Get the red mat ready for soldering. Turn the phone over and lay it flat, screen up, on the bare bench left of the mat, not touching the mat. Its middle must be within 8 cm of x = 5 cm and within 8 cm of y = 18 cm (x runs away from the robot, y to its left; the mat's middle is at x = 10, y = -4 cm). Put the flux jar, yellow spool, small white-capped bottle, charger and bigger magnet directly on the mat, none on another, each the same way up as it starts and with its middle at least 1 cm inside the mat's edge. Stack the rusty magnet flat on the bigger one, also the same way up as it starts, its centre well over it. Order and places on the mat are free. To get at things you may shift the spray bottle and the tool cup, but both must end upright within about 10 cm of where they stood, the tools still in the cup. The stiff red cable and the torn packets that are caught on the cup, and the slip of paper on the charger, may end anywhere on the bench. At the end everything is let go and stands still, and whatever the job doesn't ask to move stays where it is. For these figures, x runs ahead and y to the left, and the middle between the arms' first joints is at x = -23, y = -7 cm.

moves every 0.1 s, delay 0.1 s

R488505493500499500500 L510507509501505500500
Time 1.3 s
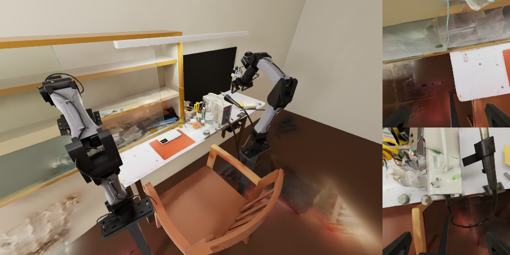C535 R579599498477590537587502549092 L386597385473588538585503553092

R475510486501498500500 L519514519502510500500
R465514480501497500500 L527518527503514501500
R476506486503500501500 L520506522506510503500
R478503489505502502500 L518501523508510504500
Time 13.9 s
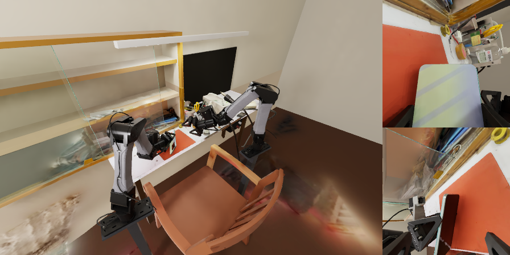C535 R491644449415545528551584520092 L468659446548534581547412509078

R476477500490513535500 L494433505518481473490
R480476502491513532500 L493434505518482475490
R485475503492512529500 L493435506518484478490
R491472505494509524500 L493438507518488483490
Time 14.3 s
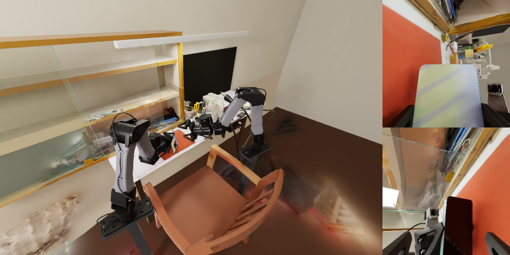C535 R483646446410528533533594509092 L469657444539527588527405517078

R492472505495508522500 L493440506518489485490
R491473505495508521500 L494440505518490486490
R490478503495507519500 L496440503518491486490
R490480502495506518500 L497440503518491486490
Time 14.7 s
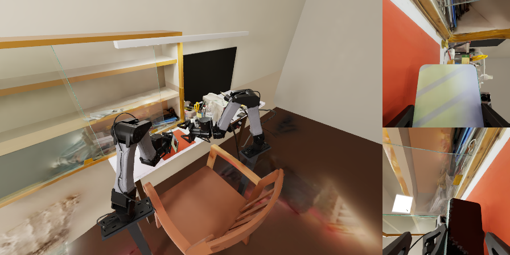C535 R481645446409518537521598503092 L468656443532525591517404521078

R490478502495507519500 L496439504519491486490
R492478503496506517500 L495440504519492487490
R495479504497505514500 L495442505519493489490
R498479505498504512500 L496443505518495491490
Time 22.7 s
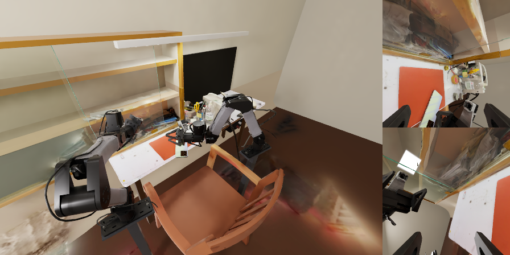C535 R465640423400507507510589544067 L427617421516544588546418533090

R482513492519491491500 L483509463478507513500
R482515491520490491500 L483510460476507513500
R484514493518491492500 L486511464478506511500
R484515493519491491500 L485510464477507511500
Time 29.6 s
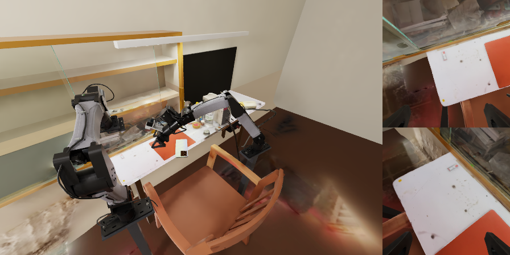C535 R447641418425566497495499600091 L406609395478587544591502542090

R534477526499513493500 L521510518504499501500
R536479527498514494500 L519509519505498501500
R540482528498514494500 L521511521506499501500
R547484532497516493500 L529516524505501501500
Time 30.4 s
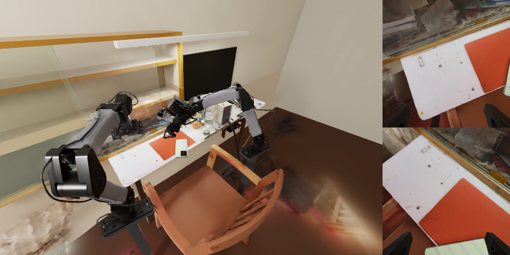C535 R465635431435575511516499599091 L424619405481584551594500535090

R537486526497514498500 L522517521
R538485526498514498500 L521516522503499500500
R541487526498515498500 L524516524504499501500
R548489529498516496500 L532521526503501501500
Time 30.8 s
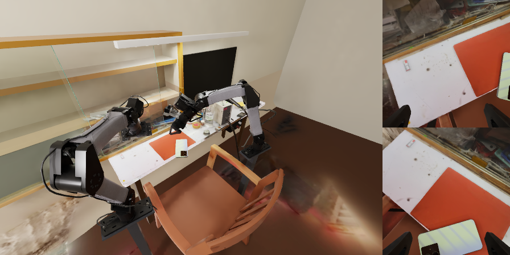C535 R474633437439578516527501596091 L432624410483583553595499531090

R539489524498514498500 L524517521
R539488525498514498500 L523516521503499500500
R542490525498515497500 L525517522504500501500
R550492529498516496500 L533522525504502501500
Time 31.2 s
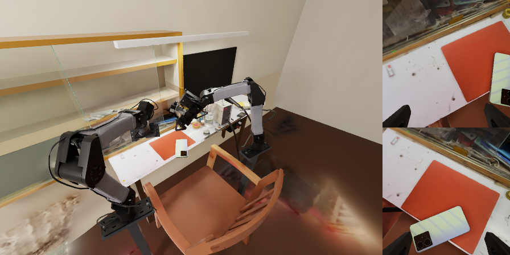C535 R483631443444580522537501593091 L441629416485582556596499528090

R541491524498514497500 L525519520503501501500
R542491523498514497500 L524518521504500501500
R544493523498514497500 L526517522505500501500
R552495527498516495500 L534522525504502501500
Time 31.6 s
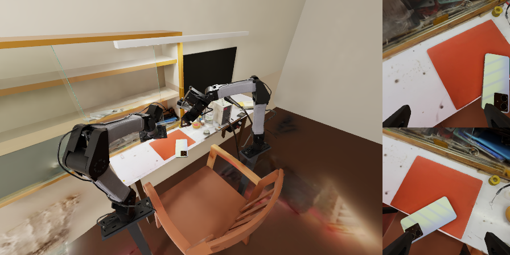C535 R493629450449582526547502588091 L449634421487580558597498523090

R543494522499514496500 L526519519
R543493522499514497500 L526518519503500501500
R546496522498514496500 L528517522504500500500
R553497525498516495500 L535521525504502501500
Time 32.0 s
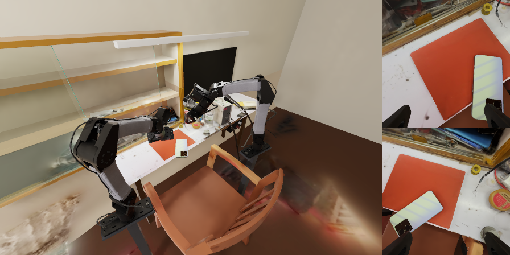C535 R502628456454584530557501582091 L458640426489579560598498520090

R544496521498513496500 L528515521504501500500
R544496519499513496500 L529510524506501500500
R546498520498514495500 L533506528508501499500
R551499522498515494500 L538510530507502499500
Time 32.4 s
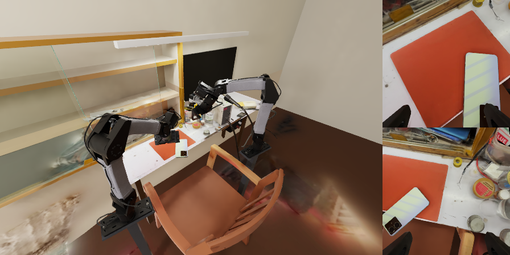C535 R512626463460585534566501575091 L465648430491579561599499516090

R545497519499513495500 L532509525506502499500
R534499509499509496500 L527506522506501499500
R524501502499506497500 L524503521506500499500
R520502500499504497500 L525504521505500500500
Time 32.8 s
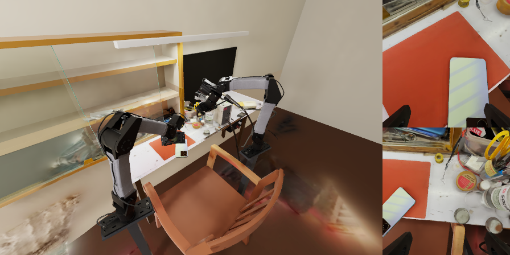C535 R520625468466587536573500569091 L473652435494577563599498512090

R518502499500504498500 L523505518504500500500
R517501499500503498500 L520505515504500500500
R516501499500503498500 L517503513504500500500
R513499500500503499500 L516503512504500500500
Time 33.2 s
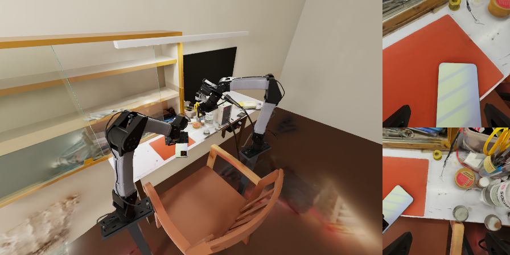C535 R521626468468588536573499568091 L478654438495576565599498510090

R509499500 L516502512503500500500
R505500501 L516503512
R502501501 L516504512
L514503510
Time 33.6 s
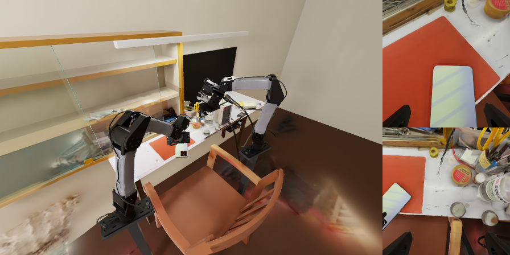C535 R524625468469588536575499567091 L480655440496575566600497509090

L511503508
L509501507
L509501507
L509501507
L508501507
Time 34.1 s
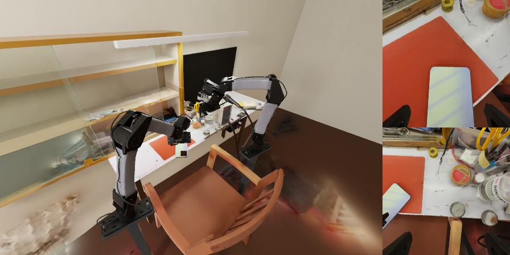C535 R524625468469588537575499566091 L482656441496575566600498509090

L507502504
L503501502
hold
hold
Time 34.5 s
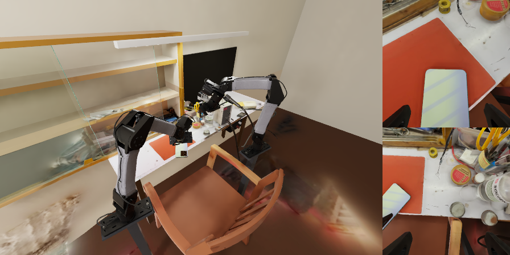C535 R524625468469588537575499566091 L483656442495574567600498509090

hold
hold
hold
L501511501498501501500
L501519502497501502500
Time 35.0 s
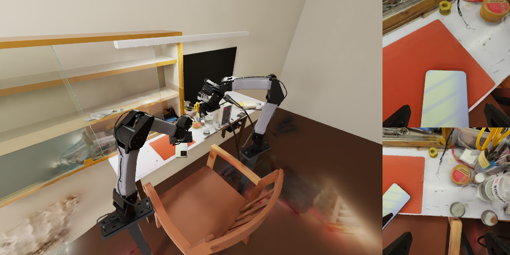C535 R524625468469588537575499566091 L483656442495574567599498510090

L501524502496500503500
L500519500497500502500
L500513500498500502500
L500509500498500501500
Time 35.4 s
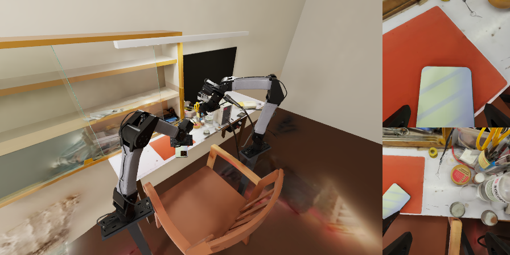C535 R524625468469588537575499566091 L484663443493577564599501510090

L500510500
L499511500498501502500
L499510499
L499510499498501502500
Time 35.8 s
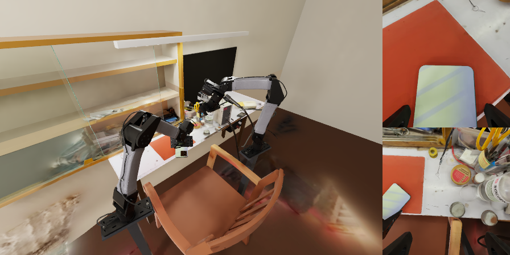C535 R524625468469588537575499566091 L484666443492577563599502510090

L499510499497500502500
L499508499
L499505498
L497504497
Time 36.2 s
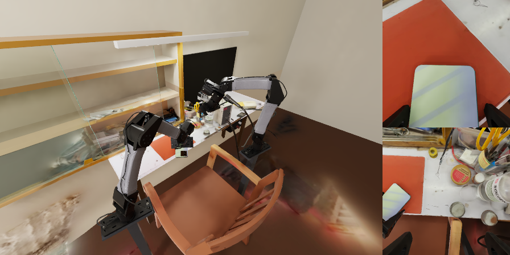C535 R524625468469588537575499566091 L484668443492578562599503510090

L497503497
L497504496
L497503496
L497504496
L497504496
L497503496
L497503496
L498503497
L498503498
L499502498
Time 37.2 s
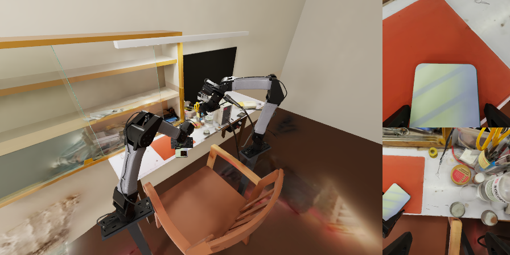C535 R524625468469588537575499566091 L484669443491579561599504510090

hold
hold
hold
L500501500500501500475
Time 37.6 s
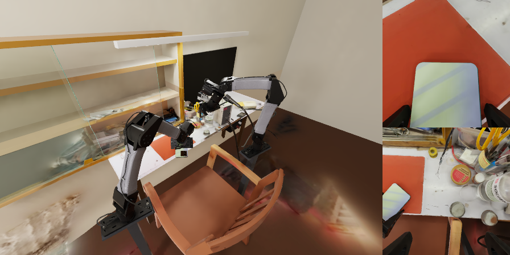C535 R524625468469588537575499566091 L484669443491579561599504510090

L500501500500501500475
L500500500500501500487
L500500500500501499487
L500501500500500499487
L501485500503500498490
L501470500506501496490
L501466500507501495490
L501461501508500495490
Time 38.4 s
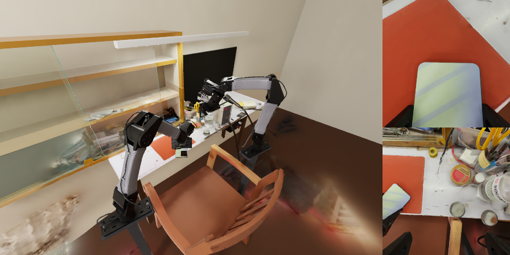C535 R524625468469588537575499566091 L483669442490579561599505510079

L503456504509500494490
L504457505509501494490
L503460504508501494490
R492503496497503507500 L500463504510498487490
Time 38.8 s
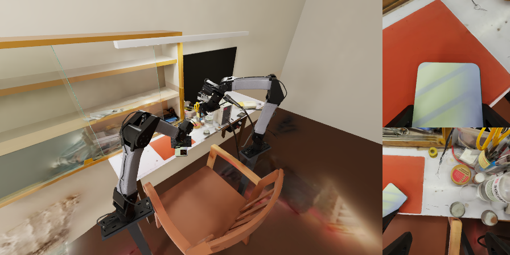C535 R524625468469588537575499566091 L483664442492577563599502510079

R484505493494505514500 L497466503511496481490
R478505489491507520500 L497464505513495474490
R472499487490508526500 L498458513517493469490
R468492486490509530500 L500452518520492465490
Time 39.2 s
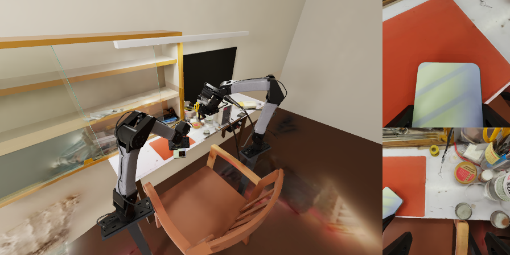C535 R522632467466588534578506562091 L479665438496578562599494514079

R466487486489509532500 L504449519521492464490
R463484485489509533500 L506448518522493463490
R462483484489508534500 L506446519522493463490
R462483484489508534500 L505445518523494463490
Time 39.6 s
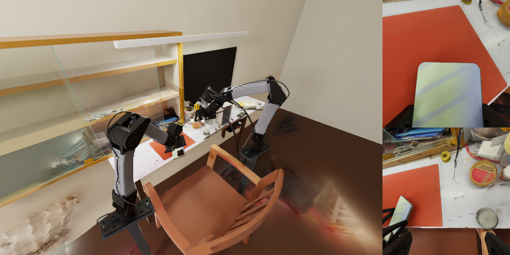C535 R515636464450581531580529552091 L476664438507573568593470523079

R463481484489508534500 L504442519523494463490
R462478484489508535500 L504440519524494463490
R461477485489508535500 L504438519525494463490
R461477485489508535500 L504437518525494463490
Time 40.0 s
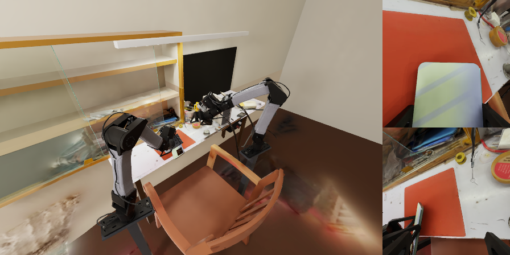C535 R508640460435570529575552541091 L473663439516564575580447529079

R461479486489509535500 L503436516525494463490
R462484487489509533500 L502435516526494463490
R464485488489510533500 L501436515526494463490
R466482490489511533500 L500438514526494464490
